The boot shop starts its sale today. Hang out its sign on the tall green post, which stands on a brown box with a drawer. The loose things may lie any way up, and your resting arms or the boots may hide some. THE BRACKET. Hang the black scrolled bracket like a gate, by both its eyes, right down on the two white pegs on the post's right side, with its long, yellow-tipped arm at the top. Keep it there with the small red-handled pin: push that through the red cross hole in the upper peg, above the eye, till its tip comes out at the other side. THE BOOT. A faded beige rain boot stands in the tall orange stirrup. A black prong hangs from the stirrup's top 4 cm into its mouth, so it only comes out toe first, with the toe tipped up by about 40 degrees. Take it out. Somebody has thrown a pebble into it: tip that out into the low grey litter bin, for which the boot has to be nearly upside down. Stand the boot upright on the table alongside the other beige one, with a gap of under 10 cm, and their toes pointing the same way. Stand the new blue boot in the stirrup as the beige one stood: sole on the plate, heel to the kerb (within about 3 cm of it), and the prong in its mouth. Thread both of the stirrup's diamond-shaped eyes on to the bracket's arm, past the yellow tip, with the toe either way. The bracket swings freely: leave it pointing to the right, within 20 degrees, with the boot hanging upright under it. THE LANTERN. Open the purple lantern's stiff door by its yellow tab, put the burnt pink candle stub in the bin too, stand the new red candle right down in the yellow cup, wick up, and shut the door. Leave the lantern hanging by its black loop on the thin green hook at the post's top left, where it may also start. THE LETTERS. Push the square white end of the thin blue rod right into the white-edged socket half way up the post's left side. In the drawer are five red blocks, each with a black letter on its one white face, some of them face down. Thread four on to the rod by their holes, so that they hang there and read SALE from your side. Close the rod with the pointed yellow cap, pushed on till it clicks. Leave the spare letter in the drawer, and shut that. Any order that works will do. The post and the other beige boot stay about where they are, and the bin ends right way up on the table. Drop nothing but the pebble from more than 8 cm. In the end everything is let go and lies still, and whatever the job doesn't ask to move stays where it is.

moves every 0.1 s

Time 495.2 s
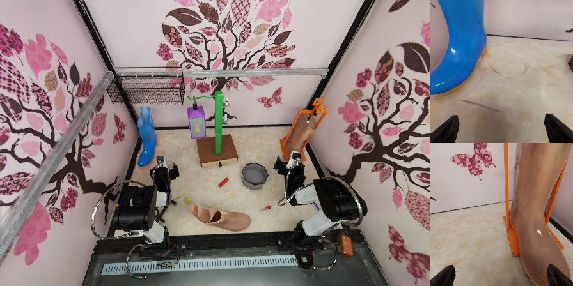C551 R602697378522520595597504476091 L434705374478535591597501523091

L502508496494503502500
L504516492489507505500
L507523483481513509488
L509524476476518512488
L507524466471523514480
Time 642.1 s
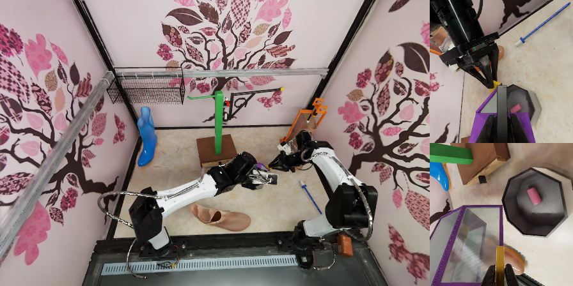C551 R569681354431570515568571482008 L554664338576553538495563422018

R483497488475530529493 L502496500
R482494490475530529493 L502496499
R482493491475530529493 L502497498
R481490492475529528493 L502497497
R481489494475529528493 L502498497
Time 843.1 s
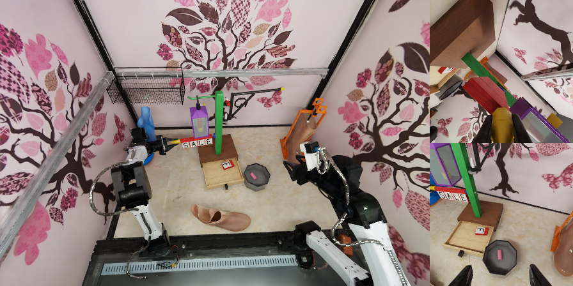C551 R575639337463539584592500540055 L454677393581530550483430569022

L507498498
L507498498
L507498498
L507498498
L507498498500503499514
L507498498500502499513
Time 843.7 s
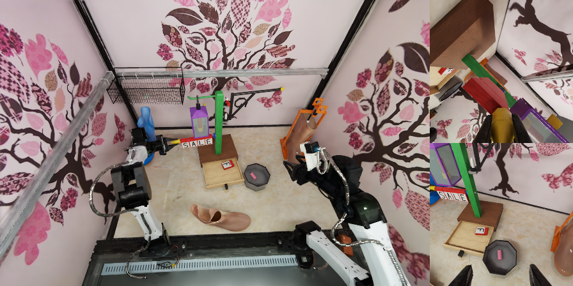C551 R575639337463539584592500540055 L455677393581531550483430570027

L507498498500503499512
L498498499
L490498500
L489498500
L491498501
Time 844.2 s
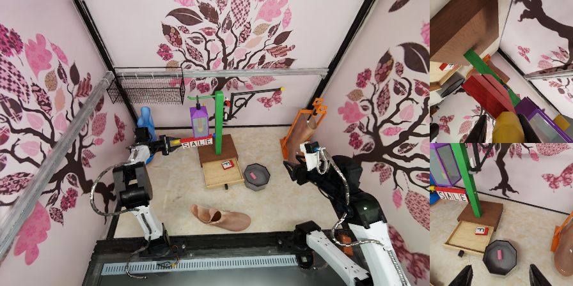C551 R575639337463539584592500540055 L457677392582531548484431571033

L496498501
L500497501
L501497501
L500498502
L500499502
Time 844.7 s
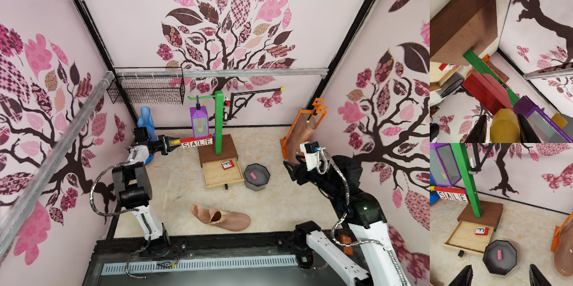C551 R575639337463539584592500540055 L457677392582530548484430570033

hold
hold
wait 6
R500504502498502500500 L498502496499500500500
R499507505497504501500 L497502492498501500500
R493518509494505501491 L489501486
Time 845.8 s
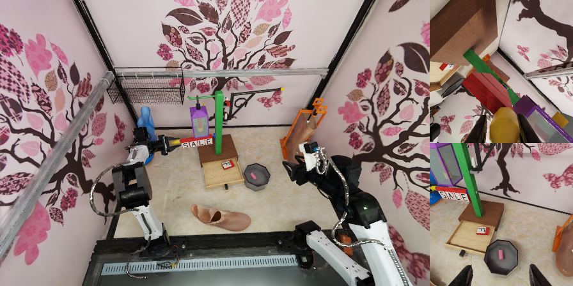C551 R573639337462540583591501541053 L456677392583530547485430570033

R488529513491507502491 L482499480498502500500
R476545516487508501485 L473496478501502506500
R469553517485509501490 L470495476503502511500
R461558516485511500484 L479499477509505523500
R459560516486513500488 L488506478512507534500
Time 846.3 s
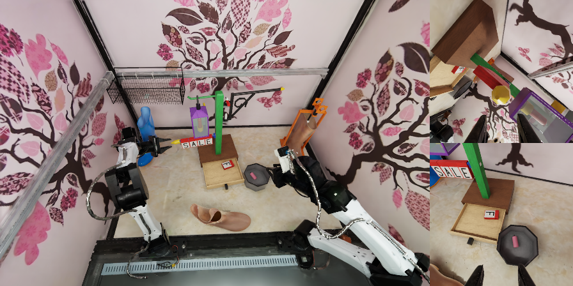C551 R558660340464559572591507540029 L446674387579537549495424565033

R456560513489514500483 L497510480513511541500
R455560511490515501489 L498505481515513545500
R454561508492515500487 L501502483516517546500
R454558506494515501492 L500504484515518547500
R455561504496515501500 L496505484513519547500
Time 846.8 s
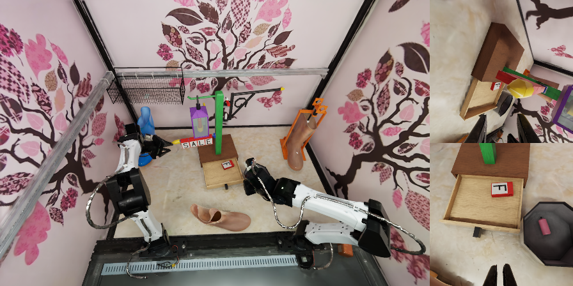C551 R537689340476574562595505531005 L447677382563563546544423546033

R456563502496515500500 L493504484513519547500
R460561500497513499500 L490501485512520547500
R463556500498512498500 L488499485512520547500
R470537502501509500500 L488498487511520546500
R476522503502507501500 L487497488510520546500
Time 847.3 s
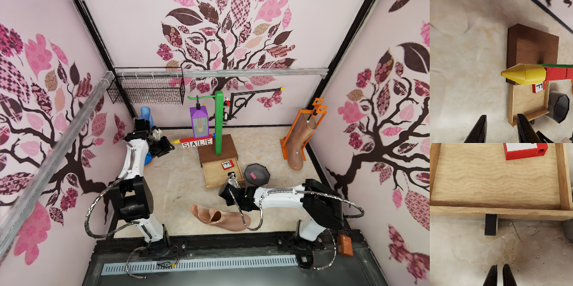C551 R523716337487581557597500522005 L447677379536582544586452517033

R488510504503505501500 L488498488509520544500
R493506504503504499500 L489499488507519542500
R498503504503503498500 L490500488505516536500
R500501503502502498500 L491498490505513530500
R502499503502502498500 L492497491504508521500
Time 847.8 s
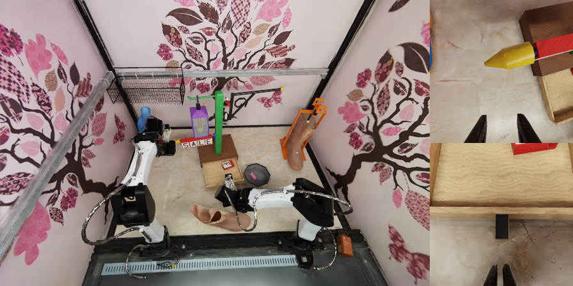C551 R520719337488581557598501520005 L447677376513589544599489492033

R502498503502502498500 L494496492503505514500
R502498503502502498500 L495496495503502509500
R502499503502502498500 L495497496503501507500
R503500502502501498500 L495497496502500505500
R504502501 L495496496502499505500
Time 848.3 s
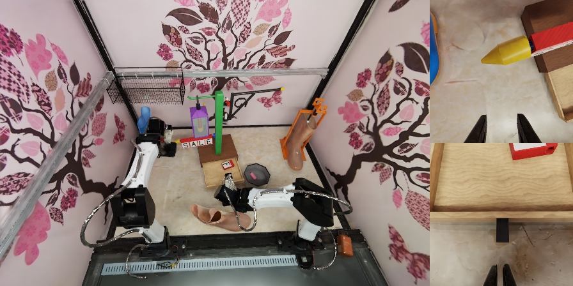C551 R519718338488580559598501519005 L447678375510589545599496487033

R504502500 L496495496502499504500
R503502499 L496495496502499504500
R502502499 L497496497502499503500
R501502499 L497498498
hold
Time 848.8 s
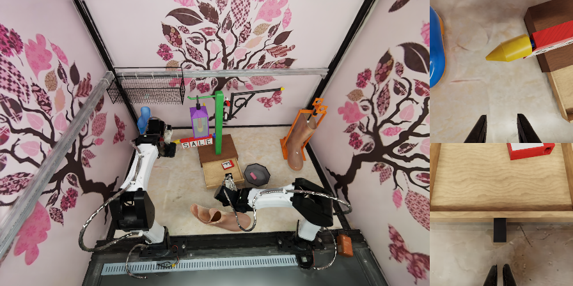C551 R520718338489580559598499519005 L446676374506588547599499488033

hold
hold
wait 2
R499501501
R498501503
R496502507500499501500
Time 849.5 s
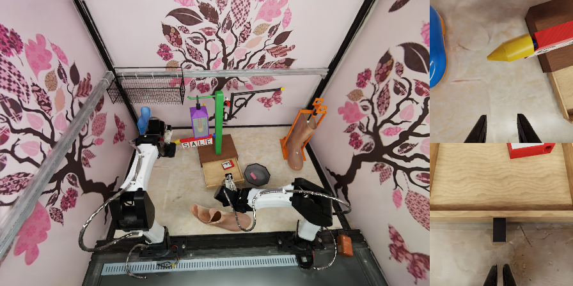C551 R520719338490580559598498519005 L446676374506588547599500488033

R494503511501498502500
R491503516501497502500
R490505520501497503500
R489504527500497502500
R487500532500497503500
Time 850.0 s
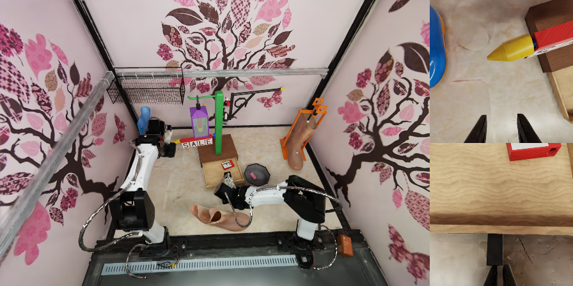C551 R520723343491580559598496520005 L446676374506588547599500488034

R484496538500497503500
R484494541500498504500
R484494543500498504500
R484494543500498504500
R484494543501498504500
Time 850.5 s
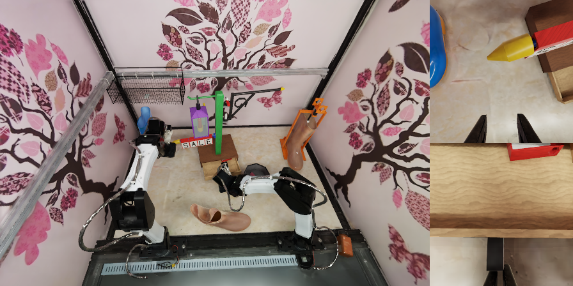C551 R517723358492581559598496520005 L446676374506588547599500488034

R485494543501498504500
R486494541501498504500
R486494539500498504500
R488494533500498504500
R489494529500498504500
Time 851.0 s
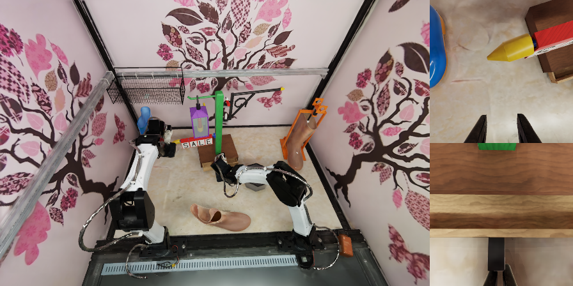C551 R514723372492581559598496519005 L446676374506588547599500488034

R489494523501498504500
R490494521501499504500
R490494518501499504500
R490494517501499504500
R491494514501499504500
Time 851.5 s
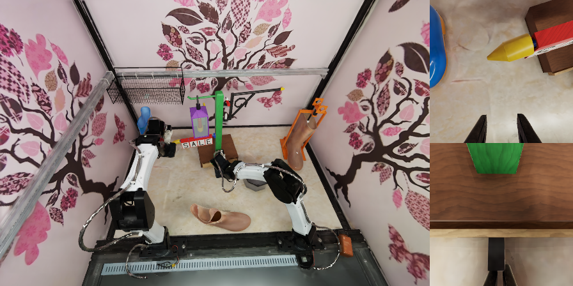C551 R513723378492581559598496519005 L446676374506588547599500488034

R491493512501499505500
R492493509501498505500
R492494508501498505500
R492493509501498505500
R492493508502499505500
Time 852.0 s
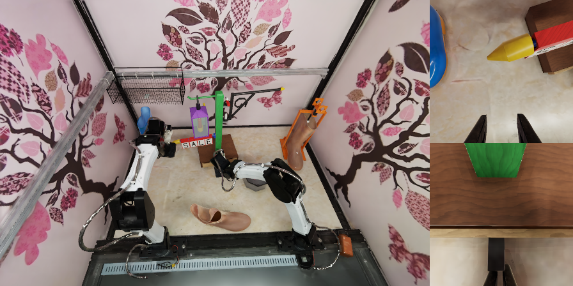C551 R513723378492581558598496519005 L446676374506588547599500488034

R492493508502499505500
R492493508502499505500
R492493507502499504500
R493494506502499504500
R493494506502500503500
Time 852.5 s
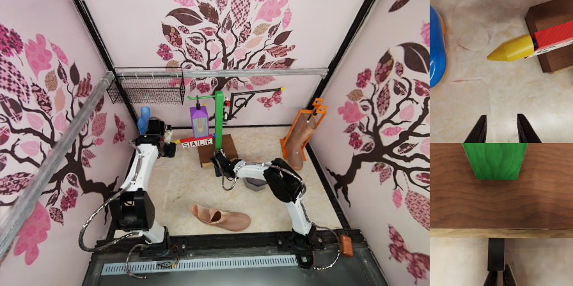C551 R513723379491581557598497520005 L446676374506588547599500488034

R493494506503500503500
R494492502503500503500
R495491499503500503500
R499486490502496500500
R502482481501492496500
R515471489501480488508
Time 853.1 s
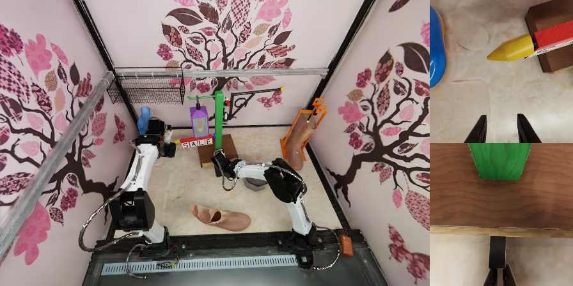C551 R512721378489581558597496524006 L446676374506588547599500488034

R528461497501470479508
R545453517506471477515
R561452534510476477511
R569457546518493487517
R570464550524507498512
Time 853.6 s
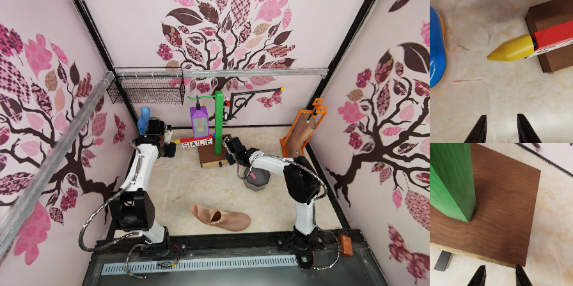C551 R530703393489573568588476541030 L446676374506588547599500488034

R567477543527519509515
R563481541530527516509
R560480533532529521512
R558476528534530525508
R559478521534528525513
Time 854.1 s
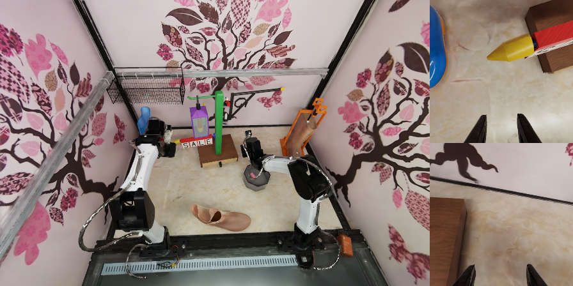C551 R554700408502545589599485505051 L446676374506588547599500488034

R562483516534526524509
R561493510529518518516
R560499505524511512512
R559501497516499505522
R557501491510488500516
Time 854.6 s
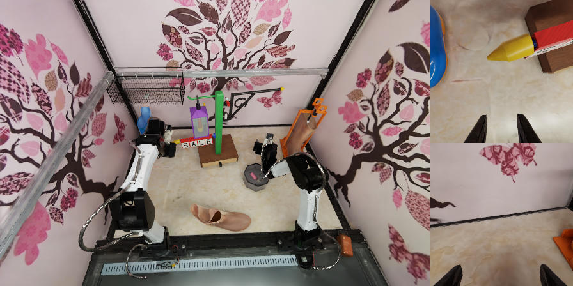C551 R581701413515519597599503484080 L446676374506588547599500488034

R555498472505480501512
R551495457503476504500
R550482450506478504500
R551465454514482503500
R549464469516489497500
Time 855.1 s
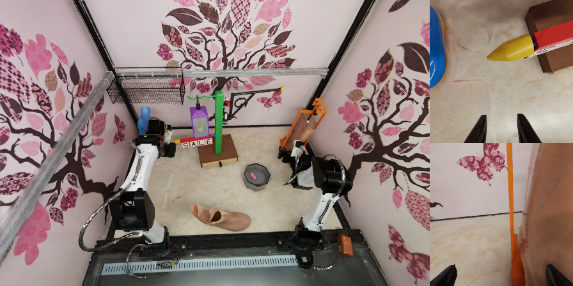C551 R613698399503513599600507496088 L446676374506588547599500488034

R546474481515494492500
R531487490509497492500
R520500495504499495500
R507506497
R500506497
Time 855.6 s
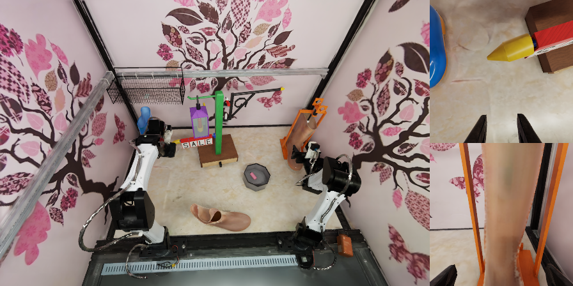C551 R627693397503500600600500497088 L446676374506588547599500488034

R497506497
R497506497497499501500
R498507497497499501500
R498508497497499502500
R499508497497500502500
